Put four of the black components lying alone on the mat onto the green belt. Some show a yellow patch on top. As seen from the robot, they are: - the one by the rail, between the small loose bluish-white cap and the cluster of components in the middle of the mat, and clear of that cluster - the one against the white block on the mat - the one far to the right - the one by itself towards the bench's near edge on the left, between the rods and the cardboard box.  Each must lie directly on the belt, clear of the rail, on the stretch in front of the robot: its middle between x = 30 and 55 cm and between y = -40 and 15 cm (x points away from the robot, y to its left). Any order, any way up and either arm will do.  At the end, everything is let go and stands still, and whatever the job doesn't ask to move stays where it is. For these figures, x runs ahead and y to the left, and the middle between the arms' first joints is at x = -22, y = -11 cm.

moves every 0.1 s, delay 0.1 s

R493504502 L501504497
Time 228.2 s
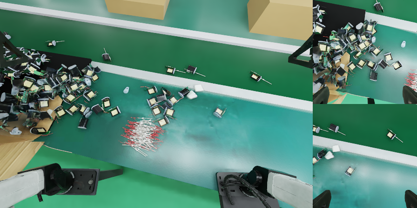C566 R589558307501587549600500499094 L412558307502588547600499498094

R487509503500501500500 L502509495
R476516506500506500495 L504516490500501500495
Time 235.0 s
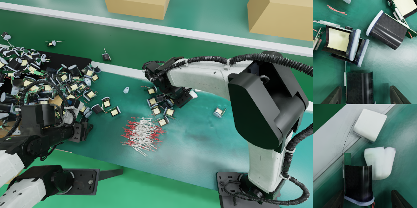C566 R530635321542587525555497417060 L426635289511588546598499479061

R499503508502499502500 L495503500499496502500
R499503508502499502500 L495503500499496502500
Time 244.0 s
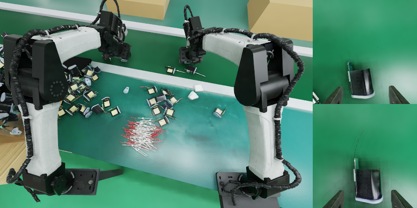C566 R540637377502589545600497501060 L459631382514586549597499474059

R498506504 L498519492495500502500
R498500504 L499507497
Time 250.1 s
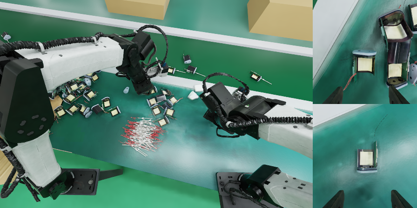C566 R561625295527589537581499442060 L490626327522597507535499406059

R503498498 L503496500
R503500497
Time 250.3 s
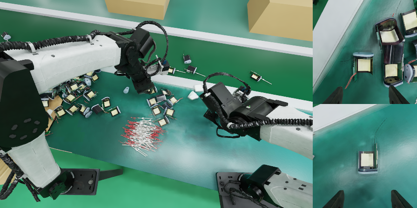C566 R562623295527588539581501441060 L491623327526596509534500406059

R502501497 L500502500
R501501497 L499502500
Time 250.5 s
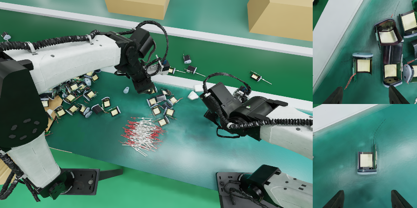C566 R562623295528588539581500441060 L491623327527596509533500406059

R501501498 L499502500
L499502500
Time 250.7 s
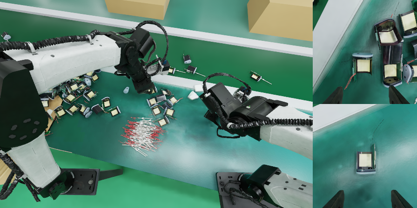C566 R562623295529588539581500441060 L491623327527596509533500406059

L499502500
L499502500
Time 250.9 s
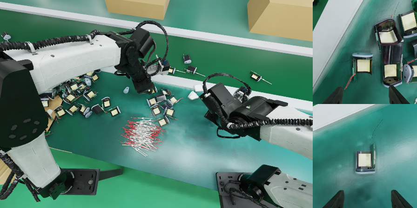C566 R562623295529588538581499441060 L491623327527596509533500406059

L499502500
L499502500
L499502500
R501504505 L496506502501500496495
R503508510 L494511504502501493495
R506517515 L498518505504501486494
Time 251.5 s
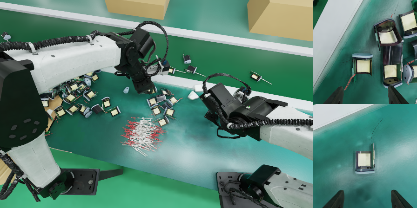C566 R562623294529588538581499441060 L492623327527596509533500406057

R507526519 L504517511508501480500
R505528520 L512512516509501482500
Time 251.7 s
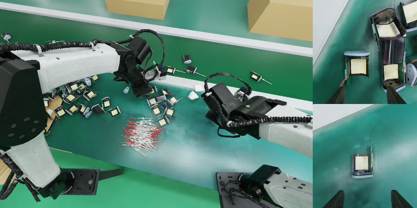C566 R565626295531588537580497440060 L490630325531595507532496405053

R501526521502498502500 L519510518509501487500
R497519521503498503500 L518511514506501492500
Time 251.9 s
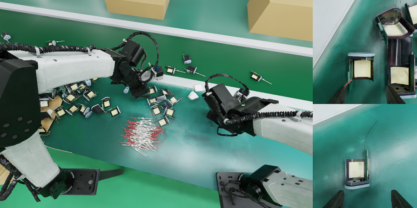C566 R567630297533588535579495439060 L490631327539591511533498406052

R496516518503498504500 L514516509503501495500
R496511514502498504500 L509517503
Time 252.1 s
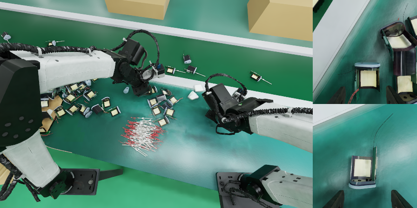C566 R567633299532588536580495440060 L492631330543589515532501405052

R496508511502498504500 L506516500
R495506509501498503500 L504512499
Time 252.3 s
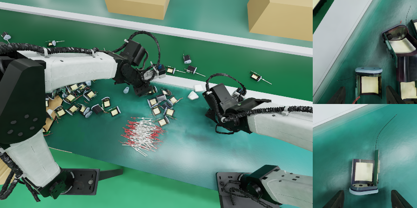C566 R568634300532587537580496440060 L493632330543589515532501405052

R495507507501498503500 L503512499
R496507506500499503500 L502512498
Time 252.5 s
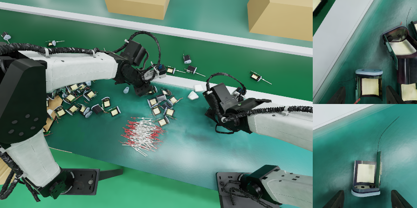C566 R567634300531587537580497440060 L494632331544588516531501405052

R496506506 L502512498
R497505505 L502513498
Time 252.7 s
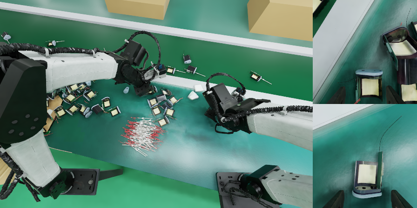C566 R567635301531587537580497440060 L494632331544588516531501405052

R497502504 L502513498
R497501503 L501511498
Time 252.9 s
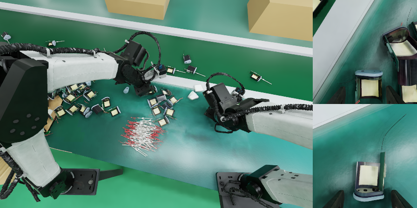C566 R567635301530588537580498440060 L494633331544588516531501405052

L501506498
R500500500500500500495 L500501499500499500495
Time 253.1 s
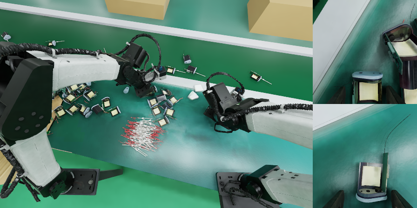C566 R566636302529588538581499441060 L494635330544589515531500405052

R500500500500500500495 L500500499500499500495
R501500499499500499490 L500500499499499500490
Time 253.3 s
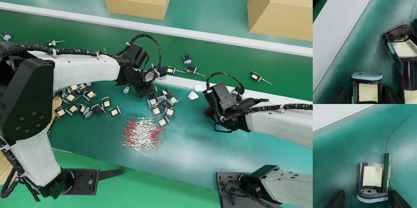C566 R566636302529588538581500441058 L495635330544588515531500405050

R501500499499500499490 L499500499499499500490
R501500499499500499490 L499500499499500500490
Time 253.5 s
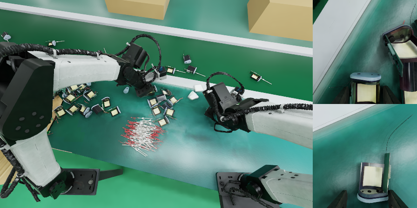C566 R566636302528588538581500441050 L495635330545588515531500405043

R501500499500500499490 L499500499499500501490
R501500499500500499490 L499500499499500501495
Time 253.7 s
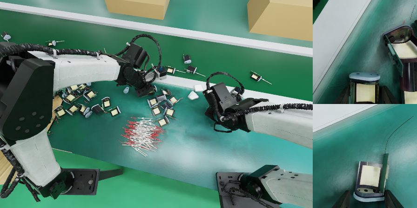C566 R566636302528588539581500441043 L495635330545588515532500405041

R501500499499500499490 L499500499499500501495
R501500499499500499495 L499500499500500501495
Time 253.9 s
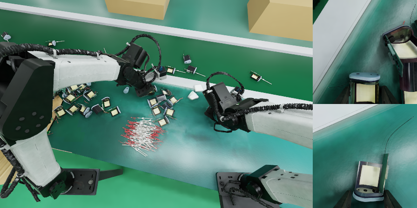C566 R566636302528588539581500441042 L495635330545588515532500405041

R501500499499500499495 L499500499500500501505
R501493499499500499495 L499493499
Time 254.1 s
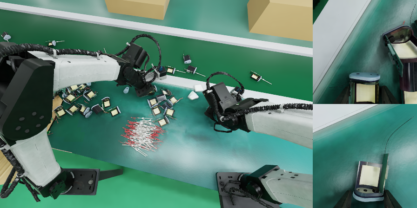C566 R566636302528588539581500441042 L495635330545588515532500405041

R501486499499500499505 L499487499
R501475499 L499475500
